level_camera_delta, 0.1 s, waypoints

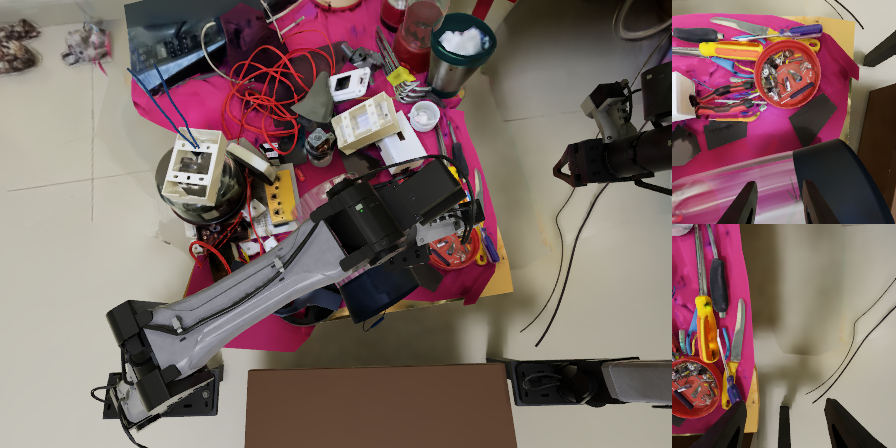R 421 542 265, -3 96 29, 99 0 11, 59. L 127 548 143, 41 90 16, 22 7 -97, 34. Camera 730, 1 96 29, 100 -1 0

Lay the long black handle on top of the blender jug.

R500500500500501500501 L412471468500524513507
